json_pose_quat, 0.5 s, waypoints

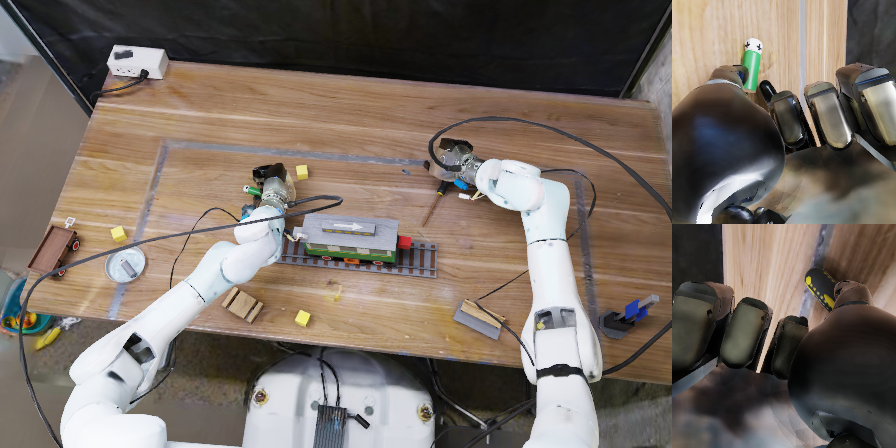R 720 -211 50, 31 -18 -93, -57 -82 -4, 42, tips 33 -132 245, 35 -185 246, 32 -137 144, 51 -142 133, 63 -144 118. L 640 238 17, 35 67 -65, 92 -38 11, 16, tips -39 152 232, -39 176 232, -17 148 143, 1 156 132, 19 161 122. Camera 32 1 1135, 43 4 -90, 9 -100 0
{"right": {"position": [0.720, -0.211, 0.050], "rotation": [0.038, 0.937, -0.298, 0.179], "gripper": 0.042, "thumb": [0.033, -0.132, 0.245], "index": [0.035, -0.185, 0.246], "middle": [0.032, -0.137, 0.144], "ring": [0.051, -0.142, 0.133], "little": [0.063, -0.144, 0.118]}, "left": {"position": [0.640, 0.238, 0.017], "rotation": [0.190, -0.743, -0.523, -0.372], "gripper": 0.016, "thumb": [-0.039, 0.152, 0.232], "index": [-0.039, 0.176, 0.232], "middle": [-0.017, 0.148, 0.143], "ring": [0.001, 0.156, 0.132], "little": [0.019, 0.161, 0.122]}}

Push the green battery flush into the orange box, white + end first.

{"right": {"rotation": [0.039, 0.937, -0.298, 0.178], "gripper": 0.043, "thumb": [0.033, -0.133, 0.245], "index": [0.035, -0.184, 0.246]}, "left": {"position": [0.634, 0.238, 0.009], "rotation": [0.197, -0.747, -0.518, -0.368], "gripper": 0.032, "thumb": [-0.042, 0.147, 0.234], "index": [-0.041, 0.183, 0.234]}}
